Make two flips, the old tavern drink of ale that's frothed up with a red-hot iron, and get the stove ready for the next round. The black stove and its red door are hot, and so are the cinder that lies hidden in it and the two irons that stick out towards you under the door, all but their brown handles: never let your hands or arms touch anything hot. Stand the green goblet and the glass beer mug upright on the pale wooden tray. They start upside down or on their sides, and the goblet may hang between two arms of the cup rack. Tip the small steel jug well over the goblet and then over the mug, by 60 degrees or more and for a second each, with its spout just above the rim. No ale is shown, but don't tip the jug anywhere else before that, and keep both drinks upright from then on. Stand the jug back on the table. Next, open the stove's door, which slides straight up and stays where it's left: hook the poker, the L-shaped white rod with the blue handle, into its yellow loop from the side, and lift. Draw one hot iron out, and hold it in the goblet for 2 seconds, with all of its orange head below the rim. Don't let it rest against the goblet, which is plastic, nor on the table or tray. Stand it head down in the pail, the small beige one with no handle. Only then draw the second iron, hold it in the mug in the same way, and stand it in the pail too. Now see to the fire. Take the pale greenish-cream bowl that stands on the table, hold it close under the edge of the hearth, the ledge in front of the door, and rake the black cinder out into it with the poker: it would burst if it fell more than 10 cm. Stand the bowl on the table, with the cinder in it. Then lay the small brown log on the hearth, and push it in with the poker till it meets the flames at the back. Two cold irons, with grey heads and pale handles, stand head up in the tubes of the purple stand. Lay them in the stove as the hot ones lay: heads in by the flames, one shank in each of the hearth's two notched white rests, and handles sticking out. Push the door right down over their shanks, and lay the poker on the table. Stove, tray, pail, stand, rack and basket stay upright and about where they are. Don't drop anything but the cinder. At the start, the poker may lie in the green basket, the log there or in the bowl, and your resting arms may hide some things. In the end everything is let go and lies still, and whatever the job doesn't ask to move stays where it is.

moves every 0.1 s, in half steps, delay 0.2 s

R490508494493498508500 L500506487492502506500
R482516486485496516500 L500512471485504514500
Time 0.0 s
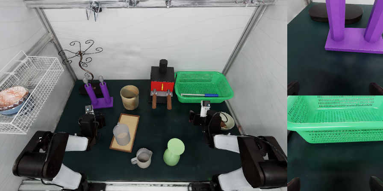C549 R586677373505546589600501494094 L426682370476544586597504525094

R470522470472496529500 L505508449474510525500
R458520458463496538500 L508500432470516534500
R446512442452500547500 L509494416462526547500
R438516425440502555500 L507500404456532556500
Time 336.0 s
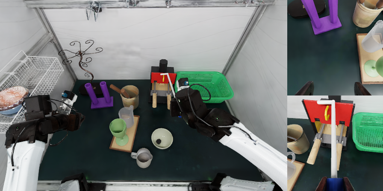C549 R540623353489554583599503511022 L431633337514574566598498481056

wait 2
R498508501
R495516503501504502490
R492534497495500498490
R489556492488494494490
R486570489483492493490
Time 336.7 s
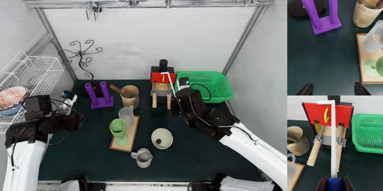C549 R540622354490553584599503510022 L431633337514574566598498481056

R484572490483490493490
R485566492488492497490
R490574489487494495490
R493584486486494493490
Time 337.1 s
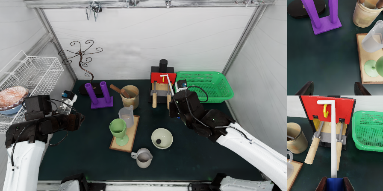C549 R540627354490554583599502510022 L431633337514574566598498481056

R498590481485494492490
R499594479482494491490
R499596479482494491490
R499594479482494491490
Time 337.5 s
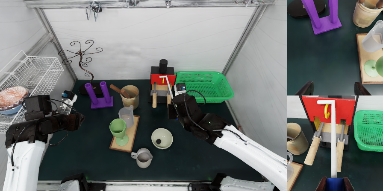C549 R539632355490553584599503510022 L431633337514574566598498481056

R499596479482494491490
R498598477482492491490
R497600475480490490490
R500592471479490488490
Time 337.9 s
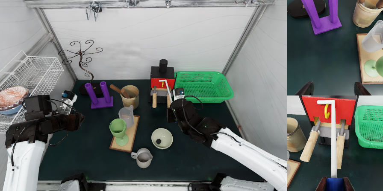C549 R539639355490553584599503510022 L431633337514574566598498481056

R503582470478492486490
R503574470478492486490
R503570470476492487490
R503570470476492487490
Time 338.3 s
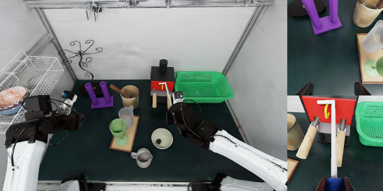C549 R539643355490553584599503510022 L431633338514574566598499481056

R503570470476492487490
R503570470476492487490
R503568470476492487490
R509554472480494485490
R512534474482498486490
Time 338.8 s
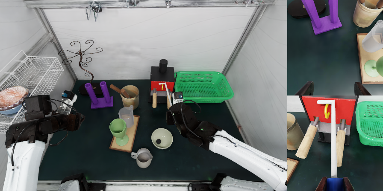C549 R539644355490553584599503510022 L431633338514574566598499481056

R514508478488500488490
R516484482491502491490
R515466486495504494490
R512450492501504497490
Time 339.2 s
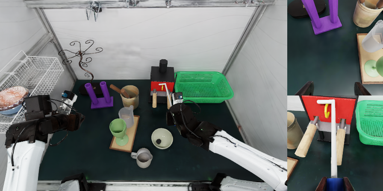C549 R539643354490555583599502510022 L431633338514574566598499481056

R506452495504504503490
R502452499507502506490
R499456503509502509490
R499456503511502508490
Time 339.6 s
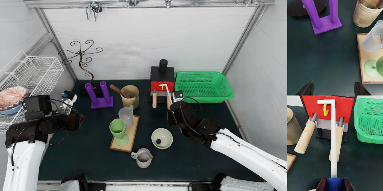C549 R540641353492558581599499511022 L431633338514574566598499481056

R497458504511502508490
R497458504511502508490
R497458504511502508490
R497456504511502508490
R498458505511502510490
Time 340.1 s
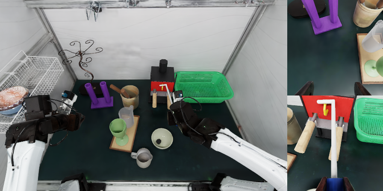C549 R540641352492558581599498511022 L431633338514574566598499481056

R499462507511504510490
R499472507508504507490
R499482507507504506490
R499490507504502503490
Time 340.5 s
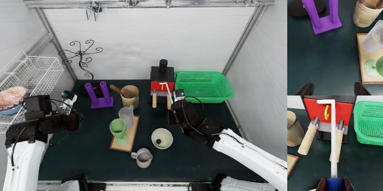C549 R540637352491556582599501511022 L431633337514574566598499481056

R500498504
hold
hold
hold
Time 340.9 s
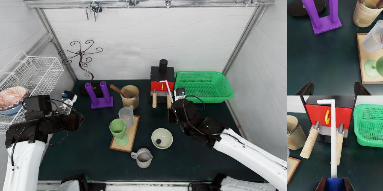C549 R540636353490555583599502510022 L431633337514574566598499481056

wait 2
R507498488499506498490
R514494473499510498490
R510484451499508498490
R508474432
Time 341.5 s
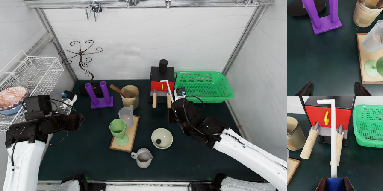C549 R540636352492554584600502509022 L431633337514574566598499481056

R518476436503512505490
R531490448504524509490
R555524463505540515490
R568550470505552520490
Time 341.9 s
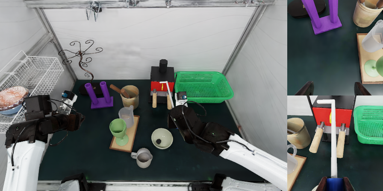C549 R539630343491551585600507506022 L431633337514574566598499481056

R584590480502560519490
R588610489501564517490
R591632496496560511490
R592640498492554506490
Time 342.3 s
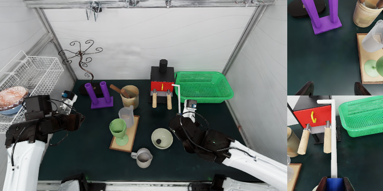C549 R548640339507549587597518482022 L431633337514574566598499481056

R588652504486544498490
R582656505480536492490
R570650507477524489490
R559642507474516488490
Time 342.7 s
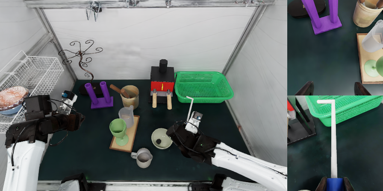C549 R561663339528555579589516457022 L431633337514574566598499481056

R542618504479508492490
R532602502480502492490
R521572497486498493490
R518554491488498493490
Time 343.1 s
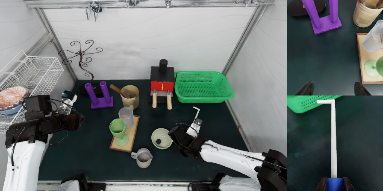C549 R569682340538561570585508448022 L431633337514574566598499481056

R515534489489498492490
R515526486489498492490
R518524482489498490490
R520524482489498490490
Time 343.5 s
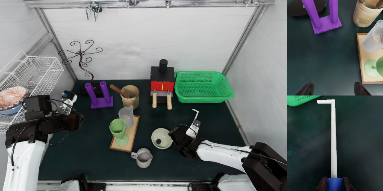C549 R569686342537561570585509448022 L431633337514574566598499481056

R521524479486498489490
R521524479485498487490
R518520482486498489490
R514516487489498492490
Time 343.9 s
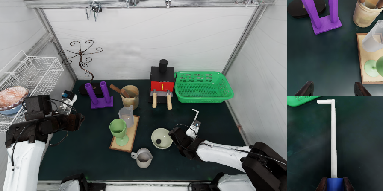C549 R569687341537562569585507448022 L431633337514574566598499481056

R508510489493500494490
R504506494
hold
hold
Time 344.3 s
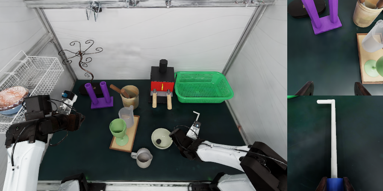C549 R571689339540564566585501448022 L431633337514574566598499481056

R496498502
R497496504
R499496503
R499496503
R497496504
R497496504
R497496504
R497496504
R497496504
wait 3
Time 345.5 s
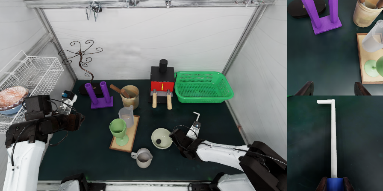C549 R571689339540564566585501448022 L431633337514574566598499481056

hold
R499508503503500501490
R497514504504498503490
R499526503
R504534498
R505532496499498498490
R505524496498498496490
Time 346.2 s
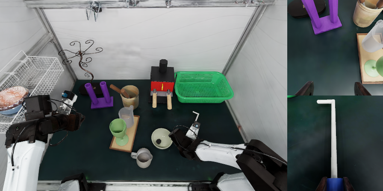C549 R571691340539563567585503448022 L431633337514574566598499481056

R501512497
R503508496
R505506496
R506506495
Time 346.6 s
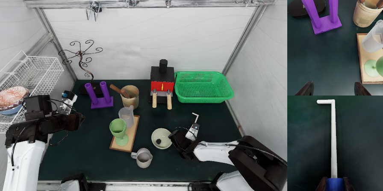C549 R571694340539563567585503448022 L431633337514574566598499481056

R506506495499500498533
R506506495499500498533
R506506495498500496526
R506506495
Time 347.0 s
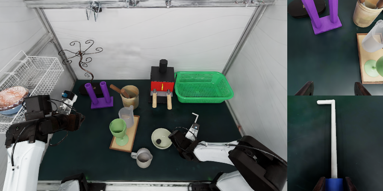C549 R571694340539563567585503448053 L431633337514574566598499481056

R505504496
R503502496
hold
hold
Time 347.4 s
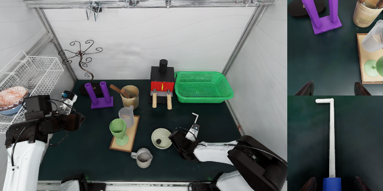C549 R571694340539563567585502448053 L431633337514574566598499481056

hold
hold
R503492488499502498500
R502484477499506498500
R493470466
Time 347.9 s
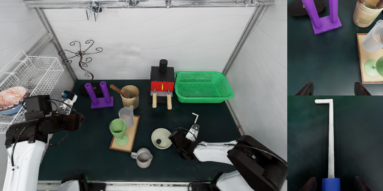C549 R572694339540563567585501447053 L431633337514574566598499481056

R482458462504504503500
R478450464504504505500
R481452460504504503500
R497448457500504496500
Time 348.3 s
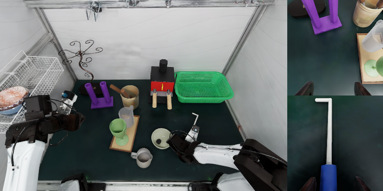C549 R569690334540563567586501448053 L431633337514574566598499481056

R509442454498504492500
R521422450497504495500
R524404449496504497500
R525400455496504502500
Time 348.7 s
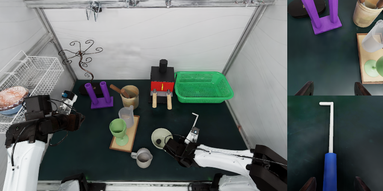C549 R567682328540562567586499449053 L431633337514574566598499481056

R526406461496504502500
R526434470497504499500
R521456479
R515478484
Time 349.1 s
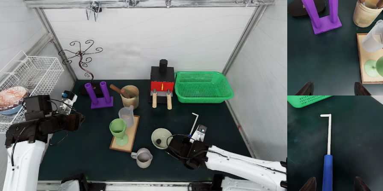C549 R568667324538563568586504449053 L431633337514574566598499481056

R508486489
R504488494
R500490496
R498490496
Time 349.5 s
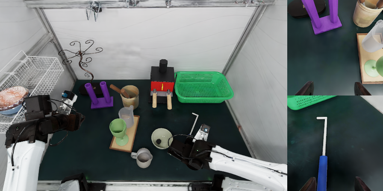C549 R570666322540563567586500448053 L431633337514574566598499481056

R498492496
R499496498
hold
hold
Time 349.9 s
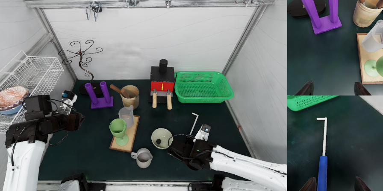C549 R570664322540563567585501448053 L431633337514574566598499481056

hold
hold
hold
hold
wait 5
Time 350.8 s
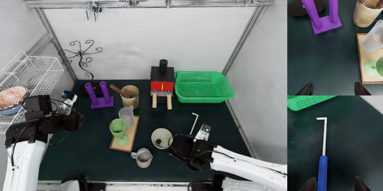C549 R570664322540563567585501448053 L431633337514574566598499481056

hold
hold
hold
hold
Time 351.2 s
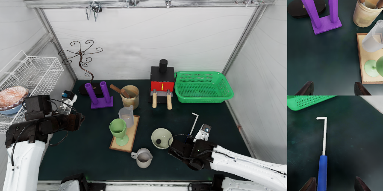C549 R570664322540563567585501448053 L431633337514574566598499481056

done
